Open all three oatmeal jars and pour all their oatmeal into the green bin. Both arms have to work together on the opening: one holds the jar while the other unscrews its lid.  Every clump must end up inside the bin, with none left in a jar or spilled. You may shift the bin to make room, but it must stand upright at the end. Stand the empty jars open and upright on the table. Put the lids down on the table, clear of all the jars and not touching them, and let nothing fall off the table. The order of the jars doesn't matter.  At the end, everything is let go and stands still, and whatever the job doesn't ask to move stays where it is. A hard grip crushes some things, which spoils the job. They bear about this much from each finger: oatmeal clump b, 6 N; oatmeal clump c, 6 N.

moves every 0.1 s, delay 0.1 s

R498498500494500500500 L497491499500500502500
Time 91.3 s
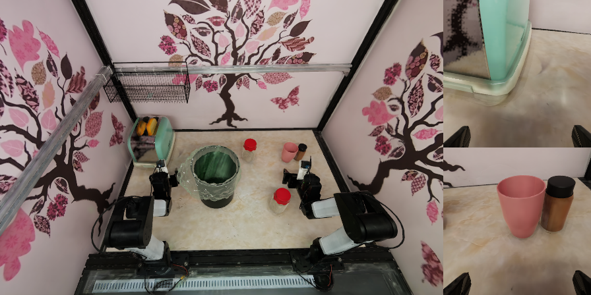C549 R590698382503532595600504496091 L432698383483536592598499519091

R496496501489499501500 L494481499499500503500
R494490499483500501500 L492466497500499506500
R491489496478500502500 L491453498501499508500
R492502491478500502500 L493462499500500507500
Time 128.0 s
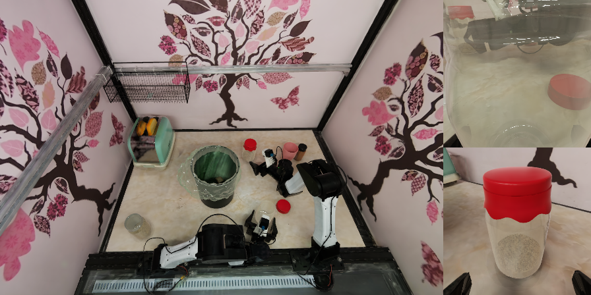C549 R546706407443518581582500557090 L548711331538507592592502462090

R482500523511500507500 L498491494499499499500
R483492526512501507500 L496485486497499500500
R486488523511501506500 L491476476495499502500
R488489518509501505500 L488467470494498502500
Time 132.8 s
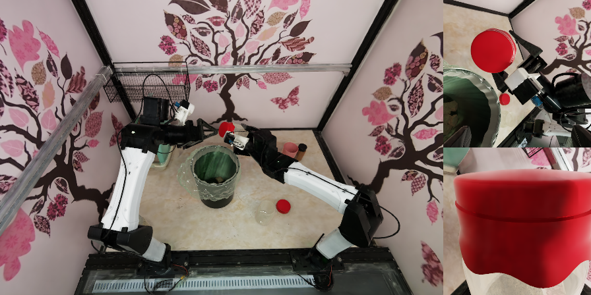C549 R517640392459521589540417538074 L490615366581545538558425467090

R507462487510505496490 L496485509502506497500
R507462488509505498490 L496483512504505498500
R505460488509504499490 L495485512504504499500
R505461489508502502490 L496486505506503499500
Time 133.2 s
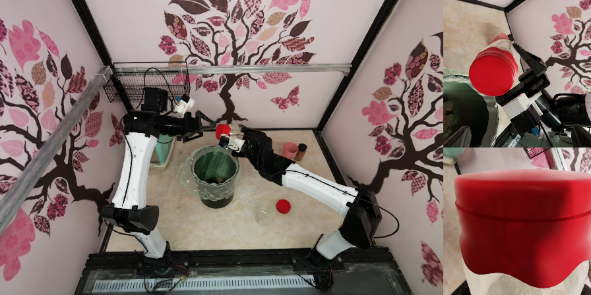C549 R515638389464521591533412534074 L489615372584545530554421470090

R508465492507502503490 L496488503506503499500
R510469495506502504490 L497488501506502500500
R510469495506501504490 L497488505507502500500
R508468494506500505490 L497491508507502500500
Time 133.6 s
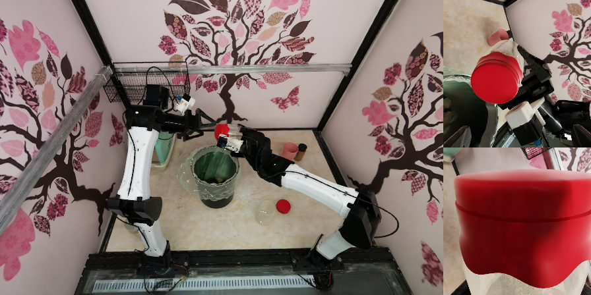C549 R514637388466520592532411532074 L489615373585546526552419472090

R508468494506500505490 L496492507506502500500
R508468494506500505490 L496490507507502500500
R508468494506500505490 L496488504508501500500
R508468494506500505490 L496487501508501500500
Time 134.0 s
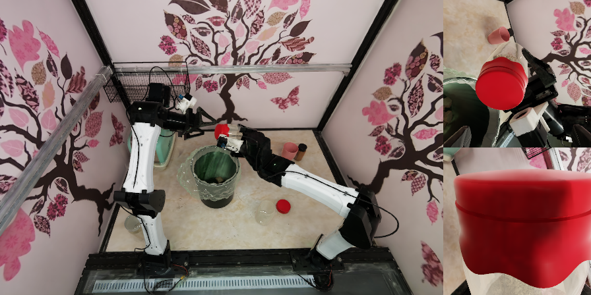C549 R515637388466520592531411532074 L490617376585547524552419474090

R508468494506500505490 L496486499509501500500
R508468494506500506490 L496485500510500500500
R507470495505500505490 L495487501509500500500
R506473496505500505490 L495487501510500500500
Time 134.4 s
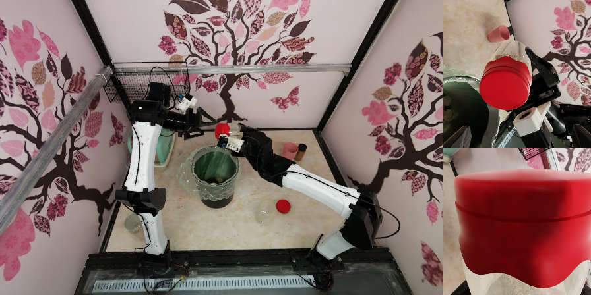C549 R515636387466519592532410531074 L490617376585547523552418475090

R506476497504500505490 L496486501510500500500
R506478496504500504490 L496486502510500500500
R506478496504500504490 L496485502510500500500
R506478496504500504490 L496485502510500500500
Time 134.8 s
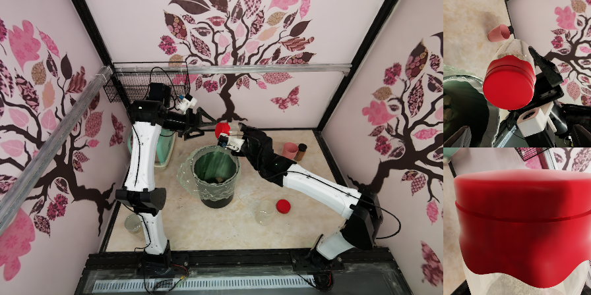C549 R515635387466519592532410530074 L490617375585547522552418475090

R506478497504500504490 L496486502511500500500
R506478497504500504490 L496487502510500500500
R505479497504500504490 L495487502510500500500
R504482497503500503490 L495483501512500499500
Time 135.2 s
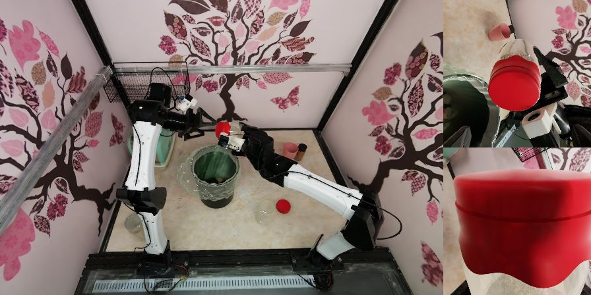C549 R515633387465518592533410530074 L490618376585548522552418476090

R503484498503500503490 L496483501512500499500
R504484498503500503490 L496483501512500499500
R504485498503500503490 L495480500513500500500
R504485498503500503490 L495478499514500499500
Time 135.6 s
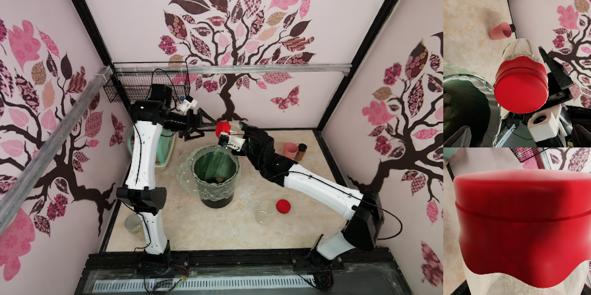C549 R516633387465518592533410530074 L490619376585548521552418477090

R504485498503500503490 L495478498514500499500
R504485498503500503490 L495480499513500500500
R504485498503500503490 L495478498513500500500
R503486498503500503490 L495476498514500500500
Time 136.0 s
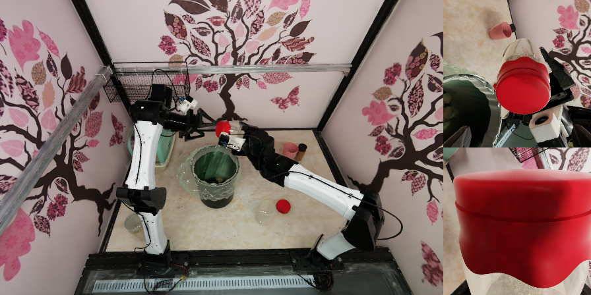C549 R516632387465517592534410529074 L490619376585548521552418477090

R501489499502500502490 L495480499512500500500
R500493500 L495485501511500500500
R499496501 L496487502510500500500
L496487503510500500500
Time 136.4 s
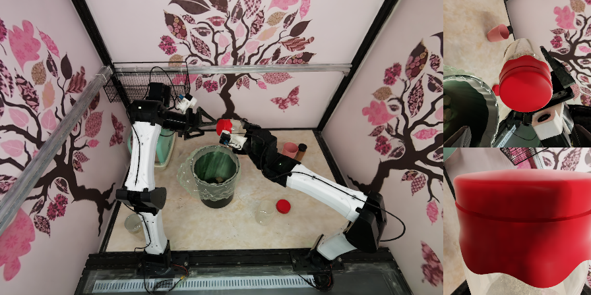C549 R516629386465515592535411528074 L490617375585547522552418475090

L496487503510500500500
L496487503510500500500
L496487503510500500500
L496487503510500500500
L496488503510500500500
L497490502508500500500
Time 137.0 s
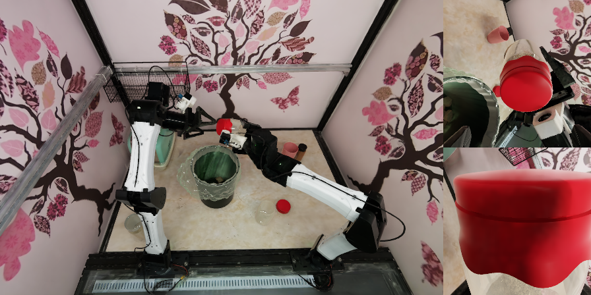C549 R516629386465514593535411527074 L489616376585547523552419472090

L499492501506500500500
L499493499504500500500
L499493499504500500500
L500494499504500500500
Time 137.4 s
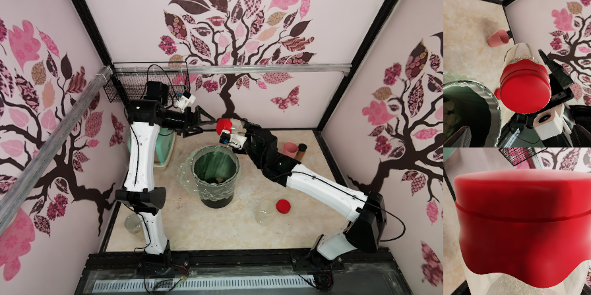C549 R516629386465514593535411527074 L489615376585546525552420470090

L500496499
L499497499
L499496499
L500496498
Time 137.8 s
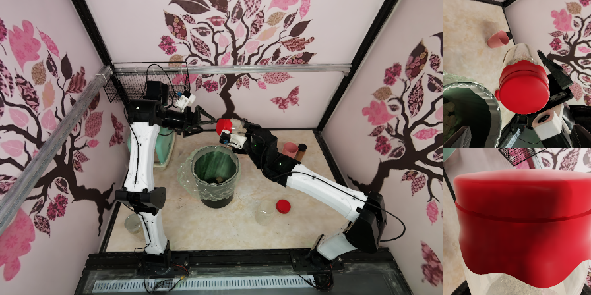C549 R516629386465514593535411527074 L489615376585546525552420469090

L499495498
L499496498
R500502501 L499495498
R500502501 L499495498
R499502500 L499495498
R499502500 L500495498
R499502500 L500495498
R500502501 L499495498
R500502500 L499495498
R500502500 L500495498
R499502500 L500495498
R499502500 L499495498
R499502500 L499495498
R500502501 L499495498
R500502501 L499495498
R500501500 L506498499503499499500
R499500499 L513501501503498499500
L518501502503498498500
L519494503507498499500
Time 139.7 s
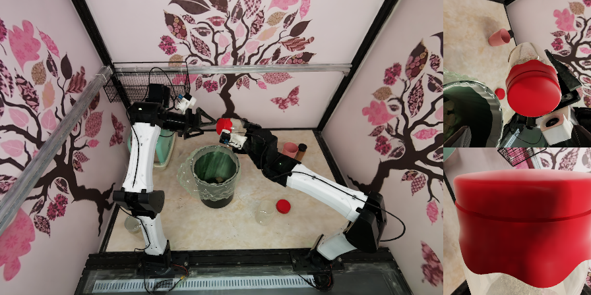C549 R516628386465514593536411527074 L490618377586546524551419472090

L516493505507497499500
R501502500 L511495506506496500500
R501502500 L507495504505496500500
R500502500 L506494503504496500500
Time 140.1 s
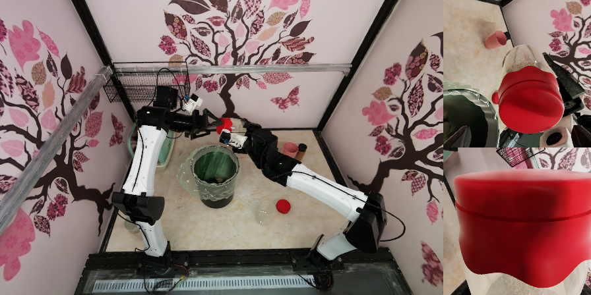C549 R516628386465514593536411527074 L495619378586544525550419469090

R500502500 L506494502504497500500
R501502500 L507495501504497500500
R501503500 L508497501503497500500
R501503500 L506496500503497501500
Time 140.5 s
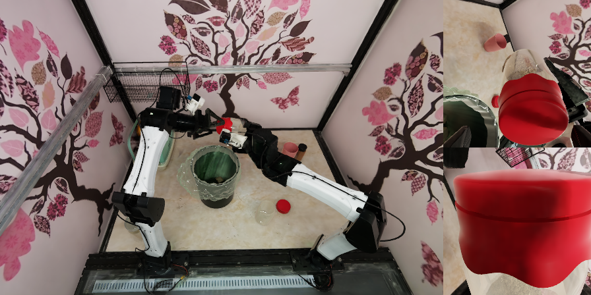C549 R516628386465513593536411527074 L497620379586543526550419469090

R500503500 L503493500503497501500
R500503500 L501493499503497501500
R500503500 L500493499503497501500
R500503500 L500492498503498500500
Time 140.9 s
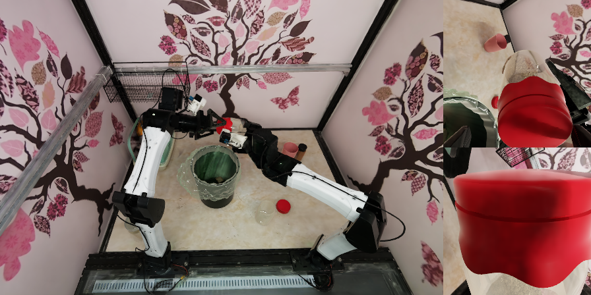C549 R516628386465513593536411527074 L498621380586544527550419469090

R500503500 L500492498503498500500
R500503500 L500493498503498500500
R500503500 L500493498503498500500
R500503500 L500493497503498500500
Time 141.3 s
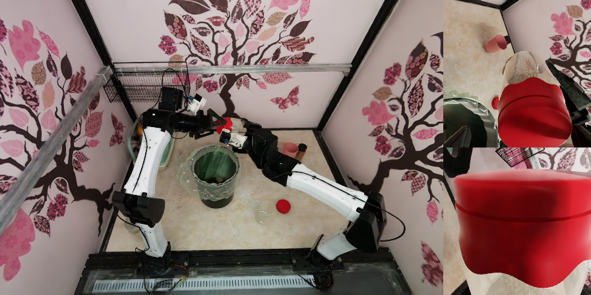C549 R516628386465513593536411526074 L498620380586543527550419469090

R500503500 L500493497502498501500
R500503500 L500493496
R500502500 L500493496502498501500
L500493496
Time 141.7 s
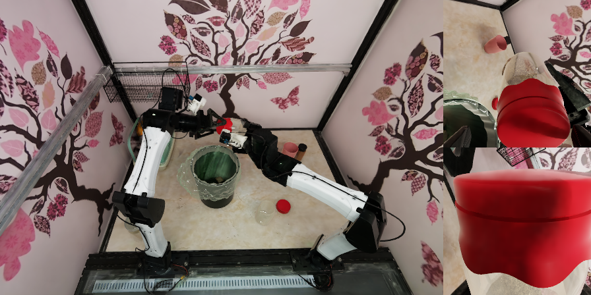C549 R516628386465514593536411527074 L498620380586543527550420469090

L500493496
L500493496
L500493496
L504491495504499502500
L509490493507499502500
L511491494508500502500
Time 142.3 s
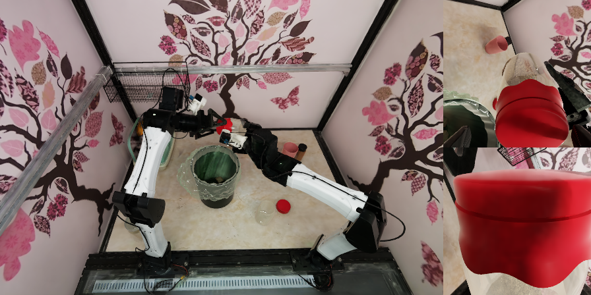C549 R516628386465514593536411527074 L499620380585544528551420468090

L510495497509500502500
L505498502506499502460
L502502505504498502460
R500502500 L503499502503500500460
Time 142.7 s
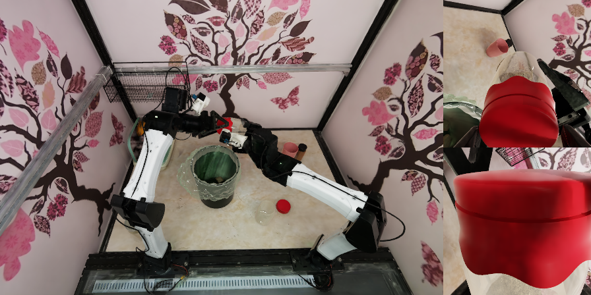C549 R517628386465513593536411526074 L501619378584545531554424464070

R500504500 L505498500503501499460
R500504500 L505498500503501499460
R499504499 L504498500503501499460
R499504499 L504500501501502499490
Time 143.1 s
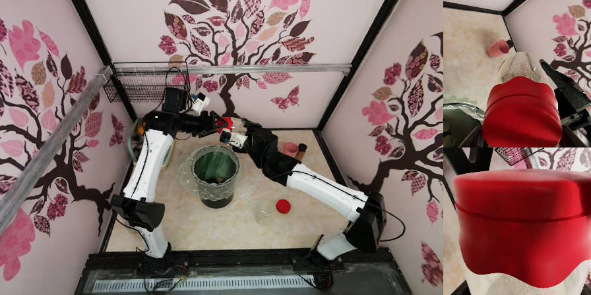C549 R517627386466513593536411526074 L501619379584545531554424464067

R499503499 L503503503499502499490
R499503499 L503503503486496494490
R499503499 L503503503473489489490
R499503499 L503503503456480483490
R499503499 L503503503443474478490
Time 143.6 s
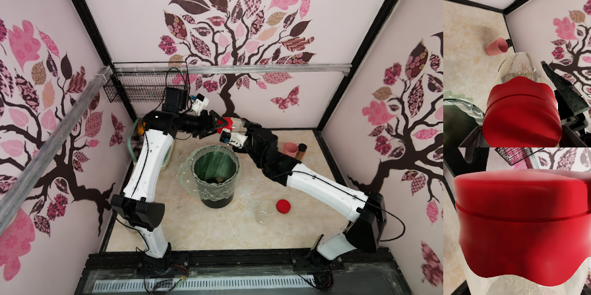C549 R517628386466514593536411527074 L501619379584545531553418476067

R499503499 L503503503436470475490
R499502499 L503502503432468474490
L502502503442473478490
L501502503453478482490
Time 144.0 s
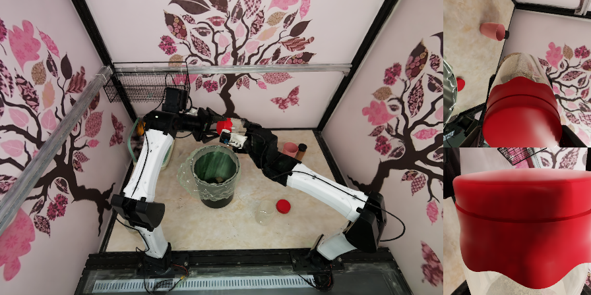C549 R517628386465515593534410527074 L501619378584544531532413538067

L499501502463483486490
L498500501467485487490
L498499500471488489490
L497498500474489489490
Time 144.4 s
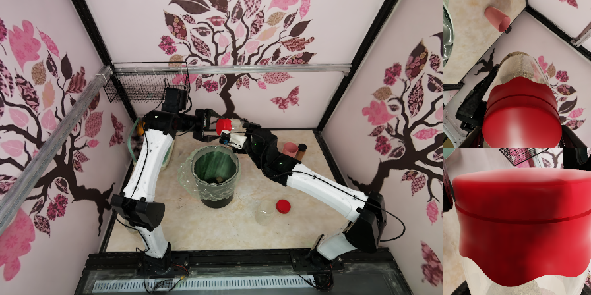C549 R516628386465515592533410527074 L501619378584545530512430570067

L496498499486495493490
L496498499496500497490
L495498499506505501490
L493497498512507503490
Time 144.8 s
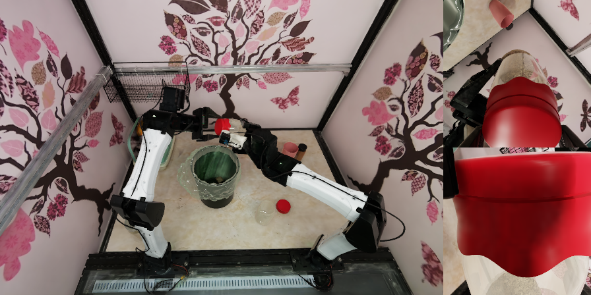C549 R516629386465515592535411528074 L500619378585544530504439579067

R500498501 L491496497505505501490
L489496496498501499490
L488495496493498497490
L491499497495500498490
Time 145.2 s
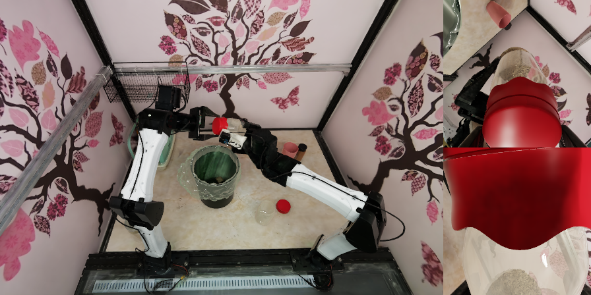C549 R516628386465514593537411527074 L497616377585543531507434575067

R500502500 L492501498497501499490
R500502500 L493500498500503500490
R500502500 L492501498502503501490
R500502500 L494503499501503501490
